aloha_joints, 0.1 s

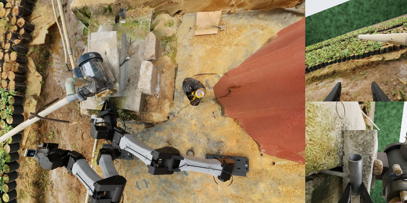R joints 74 151 133 -11 48 -66, 309 294 126, 88 35 -32, 31 9 95, 15. L joints 71 42 22 20 -17 17, 53 622 262, 2 100 0, 95 -2 -30, 49. Camera 303 -201 883, 1 30 -95, 0 -95 -30
[1.247, 0.740, 0.387, 0.347, -0.297, 0.296, 0.52, 1.284, 2.633, 2.318, -0.185, 0.836, -1.152, 0.16]

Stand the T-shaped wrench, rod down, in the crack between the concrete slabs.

[1.247, 0.740, 0.387, 0.347, -0.297, 0.296, 0.53, 1.256, 2.655, 2.402, -0.319, 0.776, -1.090, 0.00]
